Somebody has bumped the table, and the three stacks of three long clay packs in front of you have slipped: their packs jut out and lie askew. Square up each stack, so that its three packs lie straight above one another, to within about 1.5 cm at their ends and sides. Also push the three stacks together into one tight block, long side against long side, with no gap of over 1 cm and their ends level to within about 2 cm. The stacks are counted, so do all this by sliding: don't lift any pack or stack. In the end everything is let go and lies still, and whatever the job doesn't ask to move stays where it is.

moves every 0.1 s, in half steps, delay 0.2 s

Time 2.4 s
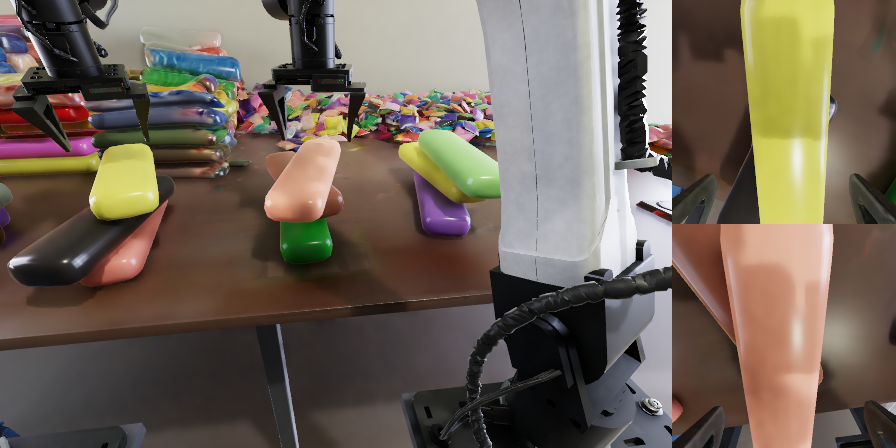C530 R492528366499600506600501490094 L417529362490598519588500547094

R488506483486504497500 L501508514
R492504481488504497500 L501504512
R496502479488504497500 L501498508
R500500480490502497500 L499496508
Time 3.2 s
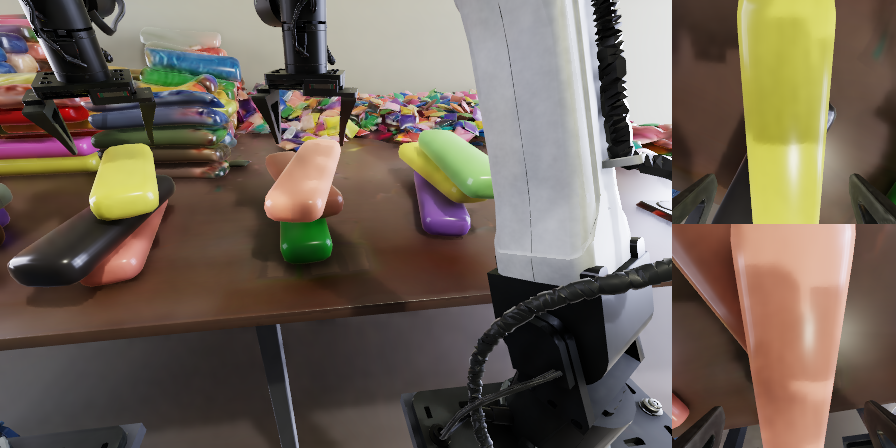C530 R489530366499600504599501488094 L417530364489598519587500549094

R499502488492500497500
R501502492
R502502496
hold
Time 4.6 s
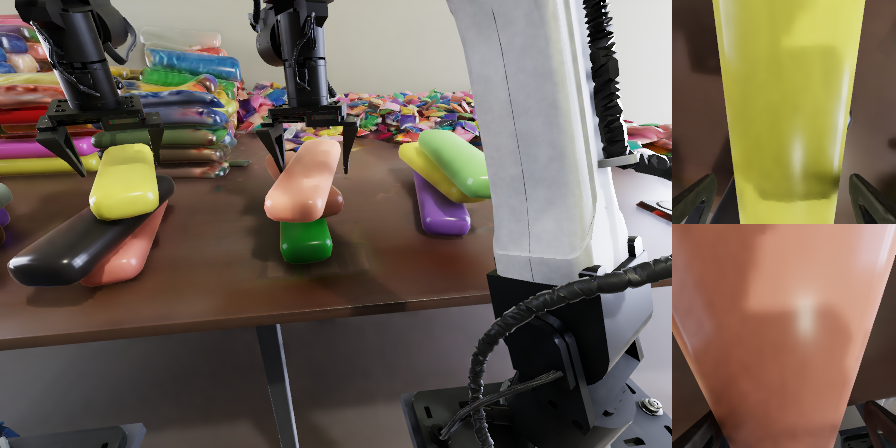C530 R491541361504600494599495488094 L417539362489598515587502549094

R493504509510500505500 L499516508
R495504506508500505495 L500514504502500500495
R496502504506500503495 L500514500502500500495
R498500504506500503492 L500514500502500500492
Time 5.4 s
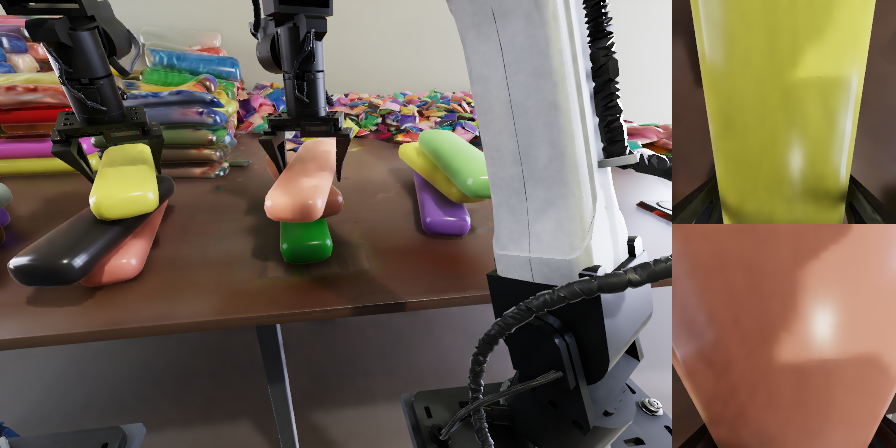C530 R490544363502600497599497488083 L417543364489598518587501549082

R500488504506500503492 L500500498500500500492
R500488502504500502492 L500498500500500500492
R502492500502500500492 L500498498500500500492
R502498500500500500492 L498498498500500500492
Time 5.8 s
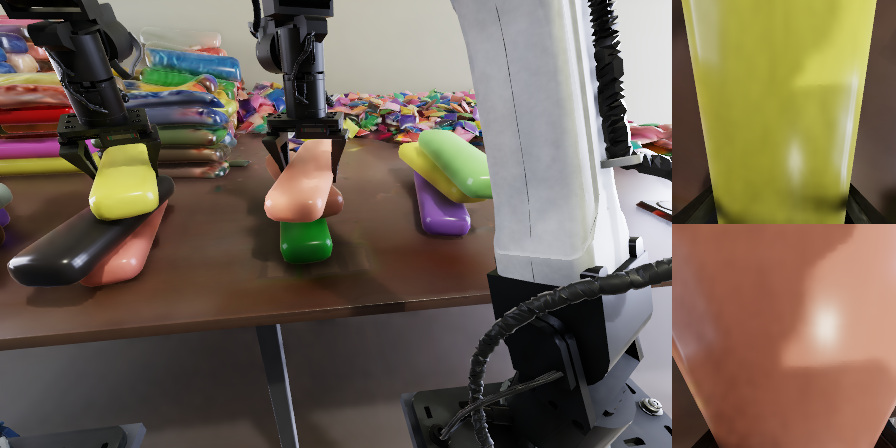C530 R489543363501600499599498488071 L417543364489598518587501549071

R502498500500500500495 L498498498500500500495
R502498500500500500495 L498498498500500500495
R497498512500492500506 L499498488500508500506
R492496521500484500500 L500498478500516500500
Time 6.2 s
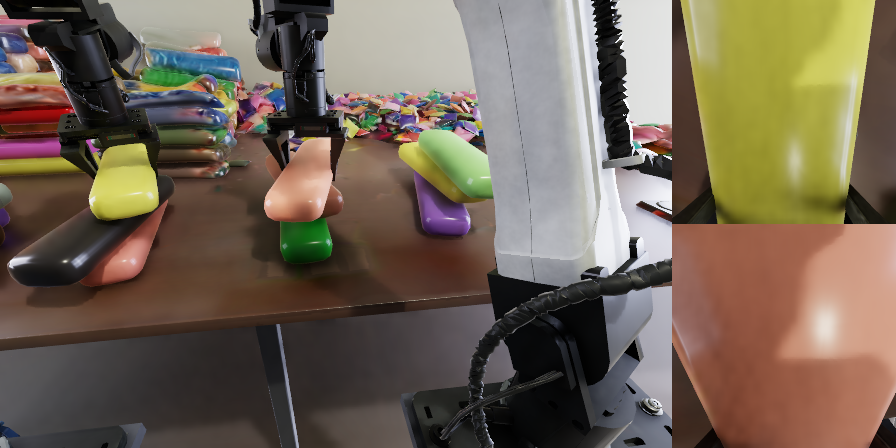C530 R489543363501600499599499488070 L417543364489598518587501549070

R486496539500470500500 L502498462500528500500
R481498552498458500500 L505498448498542500500
R482514556494450495500 L507498436496548500500
R487526547489450493500 L507496434494548497500
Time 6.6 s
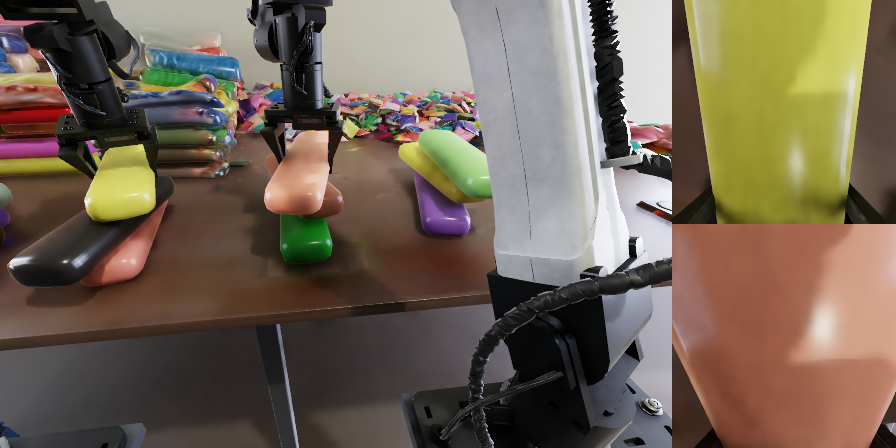C530 R487540367499600503600501494070 L417543363488597521590501544070

R499526528489460491500 L507496446494538497500
R504522522489464491500 L507496454494536495500
R508518521489468493500 L508496457496534496500
R505518527491472493500 L509496455496532496500
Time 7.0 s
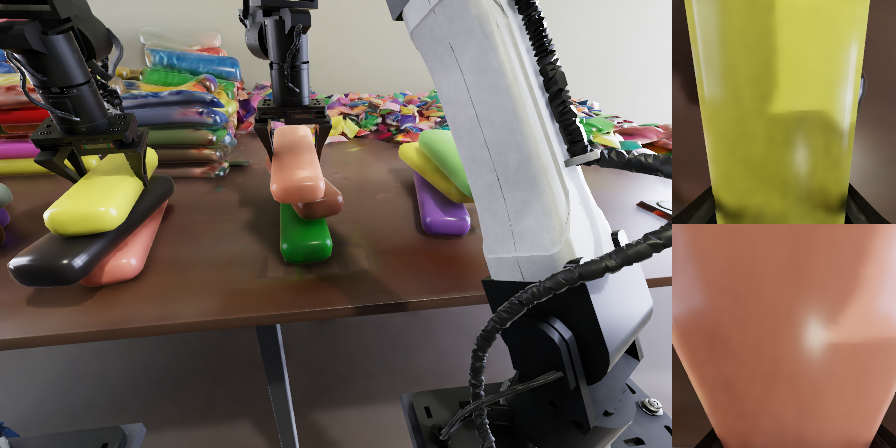C530 R482541374498600504599501515070 L417543356491597523596503528070

R508522523491476493500 L508496457494530495500
R513524513489480493500 L507496467494524495500
R513524513489482493500 L507496467494522495500
R511524515489482493500 L510496463494522495500
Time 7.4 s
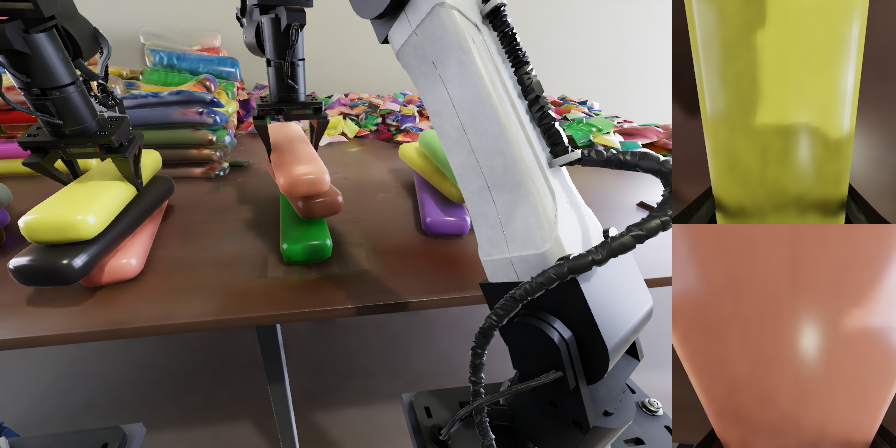C530 R480540378498600504596501527070 L417543352494597524599503517070

R508524519491482493500 L510496459494522495500
R510526517491484493500 L508496461494522495500
R515526510489488493500 L507496467494518495500
R517526506489492493500 L507496471494514495500
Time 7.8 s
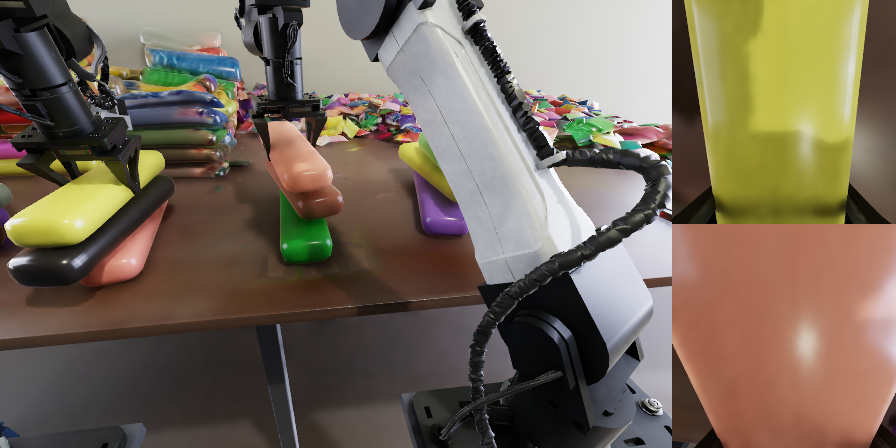C530 R479540380498600504594501534070 L418543350495597524600503510070

R518526502489494493500 L509496473494510495500
R518526502491496493500 L509496473494508495500
R516526504490496495500 L507496475494508495500
R516528506490498495500 L507496475494508495500
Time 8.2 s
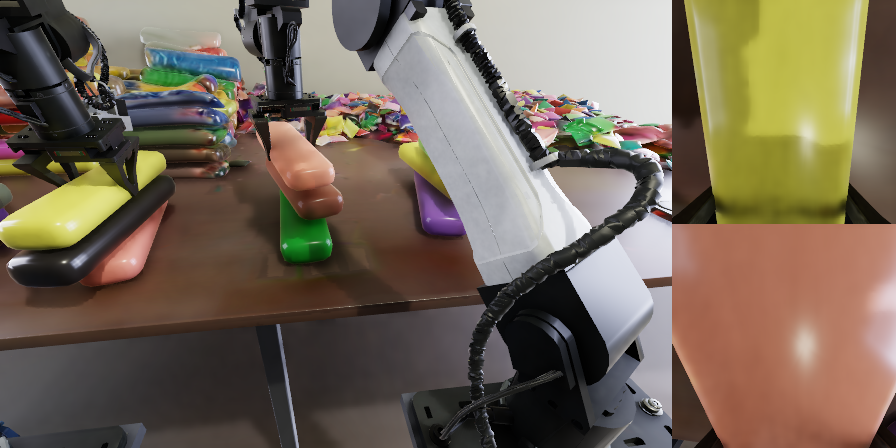C530 R479540381499600503593500537070 L418543350496597524600503506070

R514524503492498495500 L506496477496506496500
R510516501494498497500 L508496483496504496500
R504504496 L505496490
L504496500
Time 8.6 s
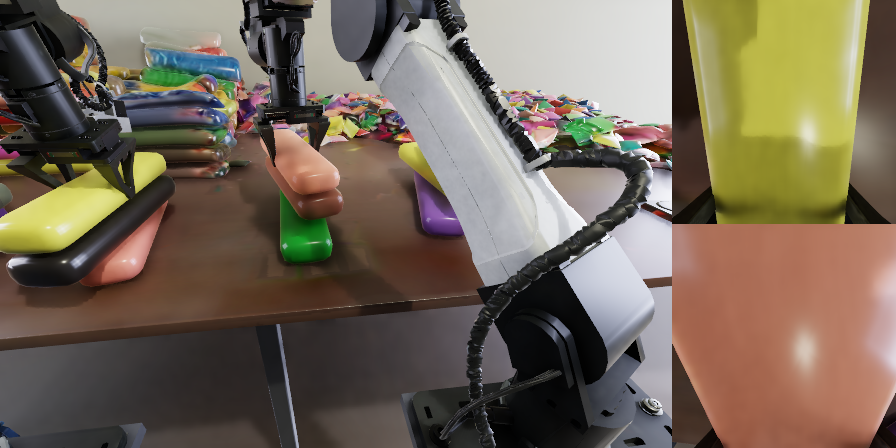C530 R480543382501600500592500538070 L418543347497597522600502503070

L502498504
L502496504
L502496504
L502496504
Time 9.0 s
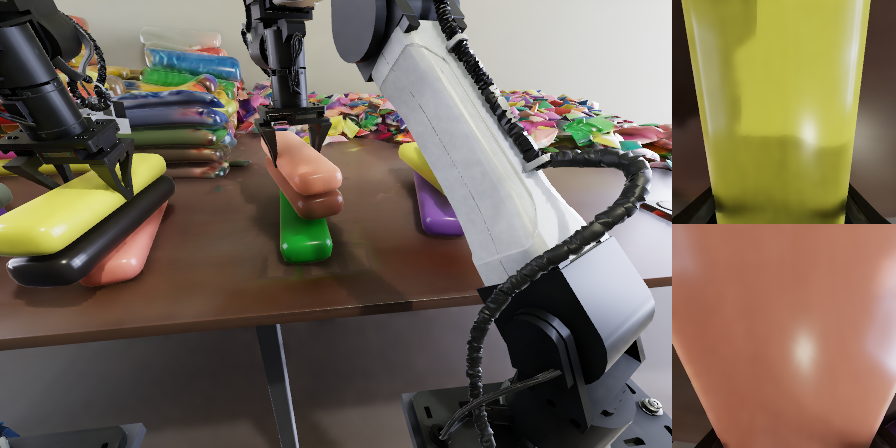C530 R481543382501600499592500539070 L418543346498598521600501502070

L502498504
L502498504
L502496504
L502496504
L500498504
R500498500500502500525 L500498504502498500524
R500500498500502500525 L500498504502498500524
R500498500500502500514 L497496508502500502514
R500500500 L495496512
R498498500 L495496512
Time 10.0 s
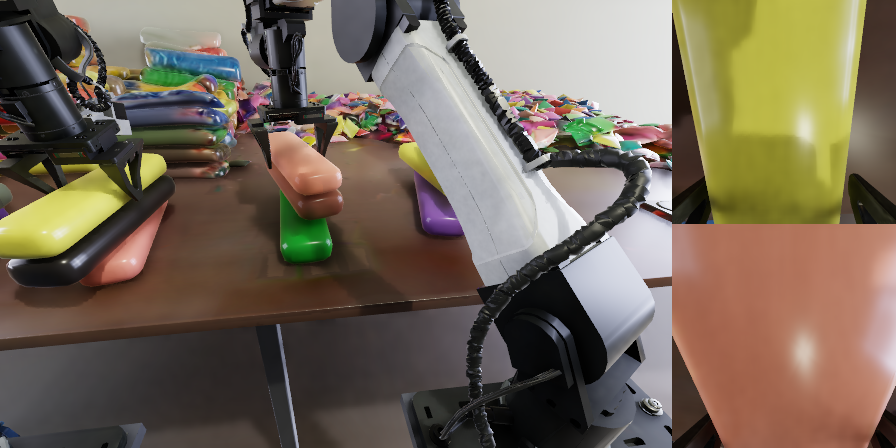C530 R481543382501600499592500539093 L419543345500598520600500502093

L495498510
R498516500516500506500 L493518507
R498532500529500511500 L493534505
R493534507540500518500 L493544505
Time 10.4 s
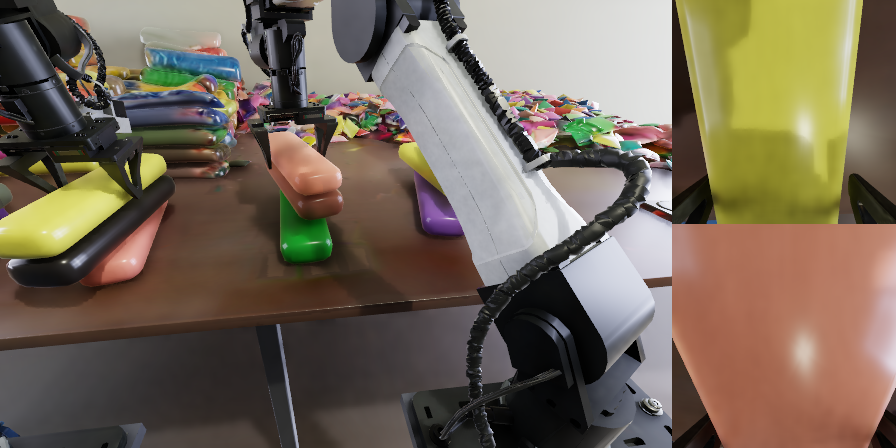C530 R481544381501600498592500539093 L419543345500598521600500502093

R480514534552500523500 L496554502
R471506545542500518500 L496546502
R471498549533500513500 L494536501
R474490542523500508500 L496530502
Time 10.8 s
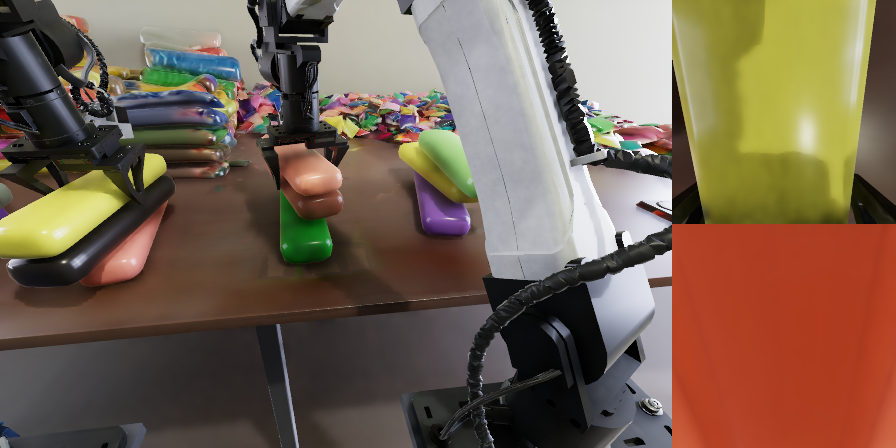C530 R485551376497600507592500539093 L419545346500598522600500502093

R479490532519500506500 L496528498
R484490522516500504494 L496528496496502502494
R486492519514500503494 L497530494496500502494
R488490515512500503488 L497524494496500502488
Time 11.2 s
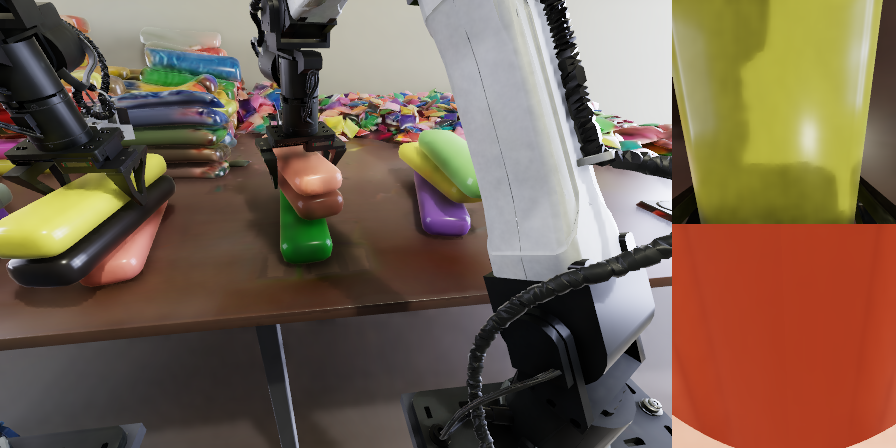C530 R483551379493599513592501539092 L419546347499597524600500502092

R491490511510500503488 L496514498498500502488
R495488508508500501488 L496504502500502502488
R498488504504500500488 L498500502500502500488
R500492502502500500488 L498500500500500500488
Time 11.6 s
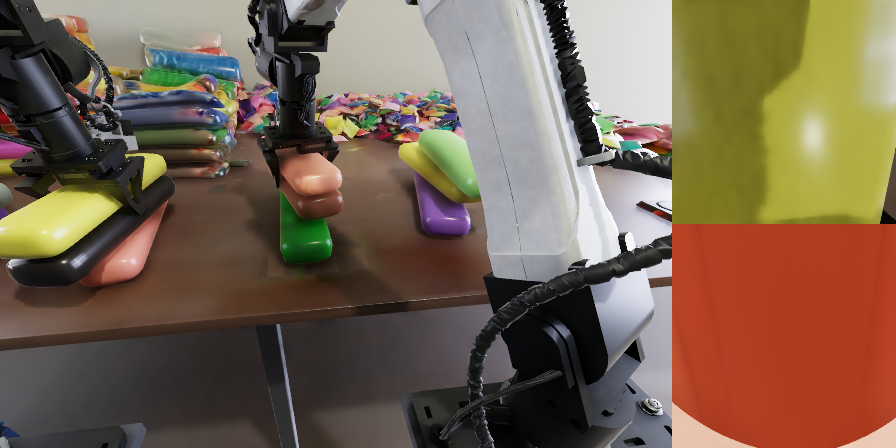C530 R481551381493598517592500539077 L419549346500598522600500502076

R500496500500500502490 L496500498500500502490
R500496500500500502494 L496500498500500502494
R500496500500500500494 L498500498500500502494
R501496486500508500494 L494494517504492500494
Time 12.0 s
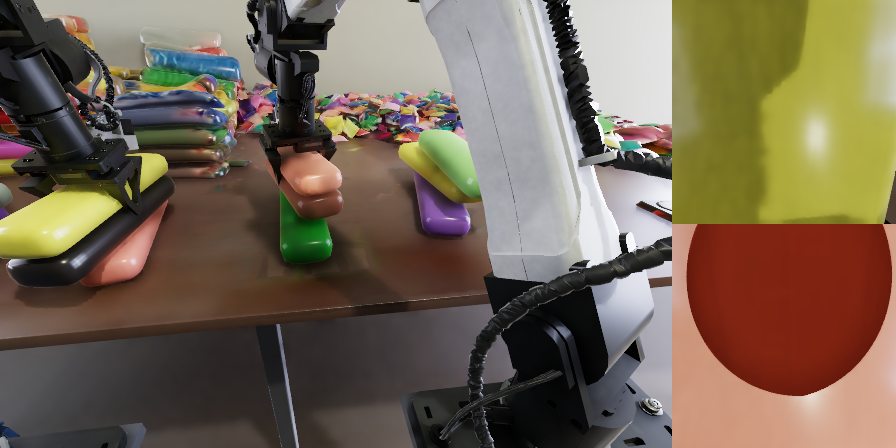C530 R481551381493598519592499539070 L419549346500598522600500502070

R505496472500516500504 L490488537506484501504
R505496472500514500500 L490488537508484501500
R505496466500518500500 L487488547508476503500
R505496466500520500500 L487488549508472503500
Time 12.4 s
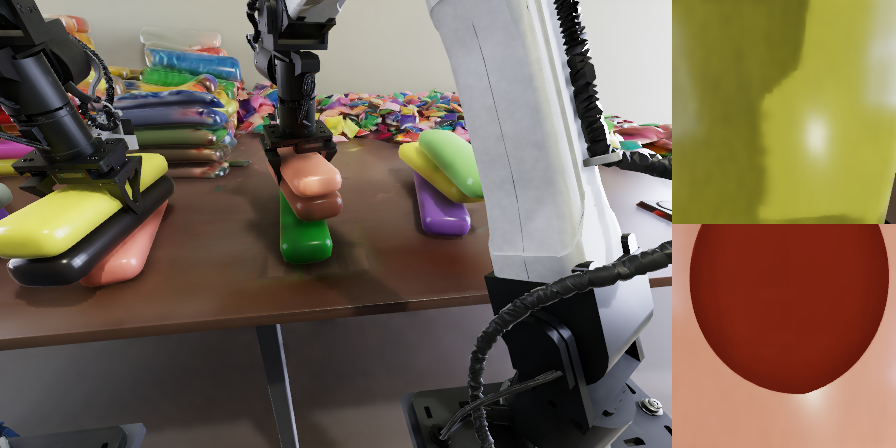C530 R482551379493598519593499536070 L419549347500598522600499503070

R508496465500522500500 L484488555508468503500
R505496468500522500500 L484488555510470503500
R504496478500516500500 L487488549512474503500
R506494484502516500500 L490490543510478505500
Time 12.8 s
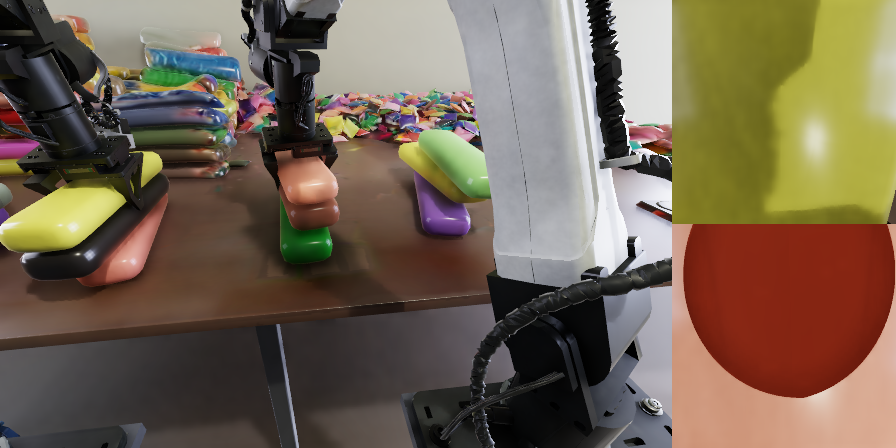C530 R483551373495598519596499528070 L417549350498598520599499513070

R506494484502514500500 L492490541510478505500
R506496483502514500500 L492492539508478503500
R504494482502514500500 L492492537506476503500
R504494484502512500500 L492494535506478503500
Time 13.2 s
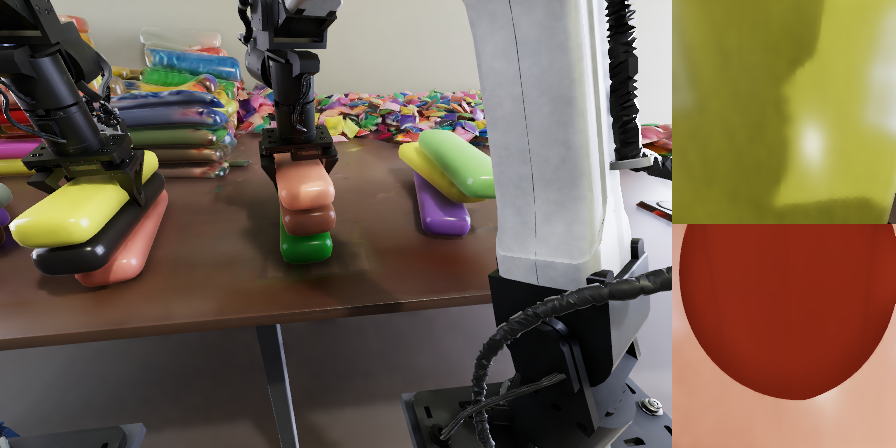C530 R483551370497598520598499521070 L417549352497598519598500519070

R503494490502510500500 L493494531506480503500
R502494496502506500500 L493494527506484503500
R502494500 L495494526506486503500
R502494500 L495494526506488505500
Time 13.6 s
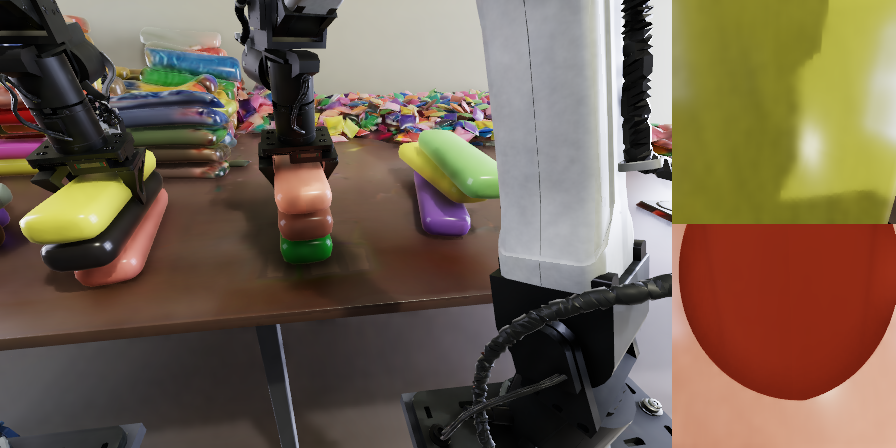C530 R484551368497598520599499516070 L416549353496598518597499524070

R502494502 L496494524506488505500
R502494502 L496494522506490503500
R502494502 L494494517506492503500
R502494502 L494494517506494503500
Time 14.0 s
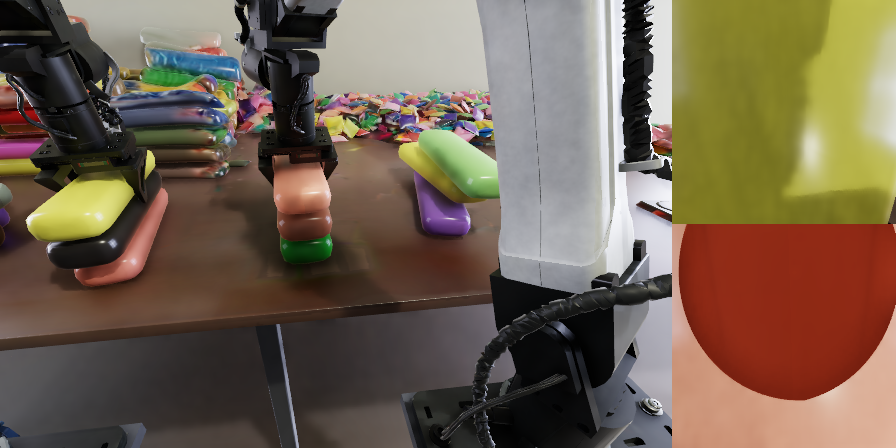C530 R484551368497598520599499516070 L416549354495598518596500527070

R502496502 L496494516506496503500
R502496500 L497494514506498503500
R500496500 L497494512506500503500
R500496500 L497494512
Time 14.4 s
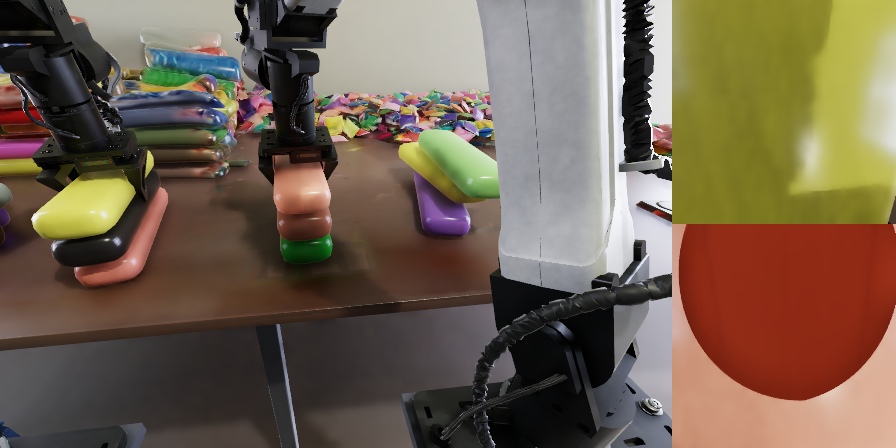C530 R484550368498598520599499515070 L416549355494598518596500529070

L497494510
L497494510
L499496510
L499496508
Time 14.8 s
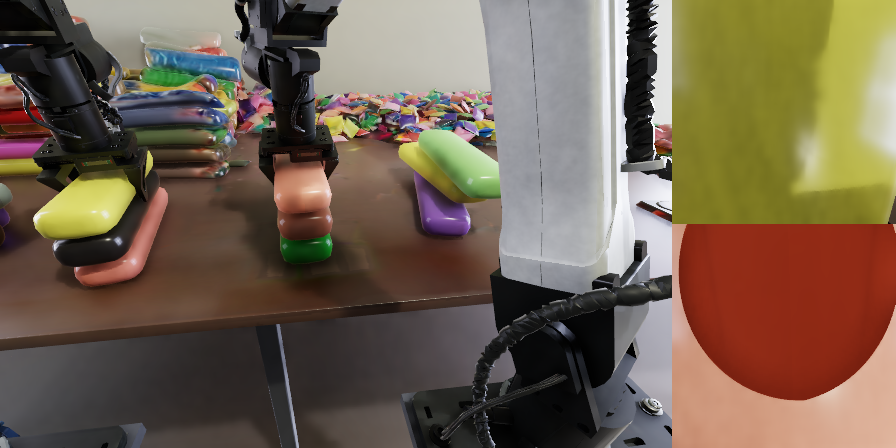C530 R484550368498598521599499515070 L416549355494598518595501530070

L499496508
L500496504
L504496498
L505498492
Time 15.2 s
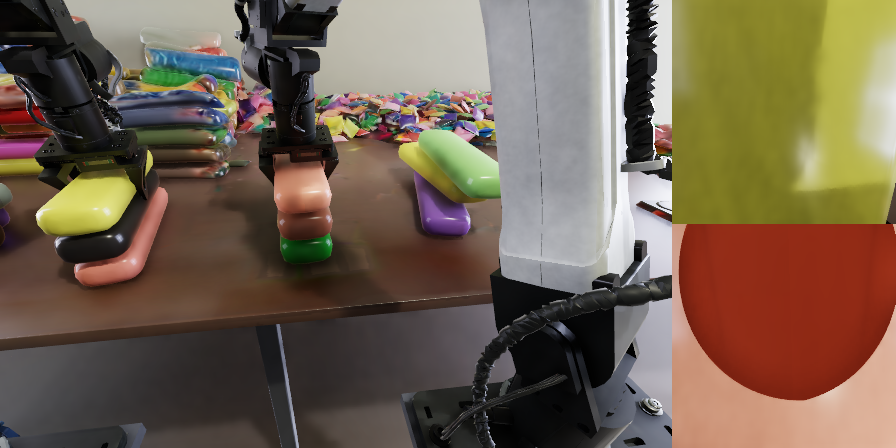C530 R484550368498598521599499515070 L415549357492598520595501531070

L507498487496504496500
L507498487494504495500
L507498487494502495500
R500500502500500500525 L507498487496502496525
R500500500500500500525 L507498487496502496525
